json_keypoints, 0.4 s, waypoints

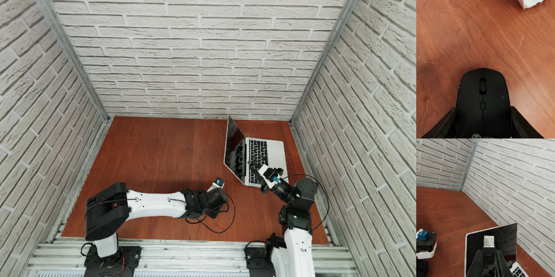R 248 -219 268, 72 70 0, 63 -65 42, 13. L 202 -75 54, 47 -30 -83, -55 -83 -1, 58. Camera -122 -45 882, 63 -1 -78, 1 -100 2
{"right": {"points": [162.5, -302.5, 268.0, 237.9, -208.0, 261.1, 258.8, -229.3, 275.0]}, "left": {"points": [145.7, -39.5, 153.7, 180.1, -107.8, 53.4, 223.0, -43.1, 54.0]}}

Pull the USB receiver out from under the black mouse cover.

{"right": {"points": [162.5, -302.4, 268.0, 240.2, -210.1, 262.5, 256.7, -227.1, 273.7]}, "left": {"points": [165.3, -60.2, 152.7, 197.1, -126.4, 51.5, 237.7, -68.9, 51.1]}}
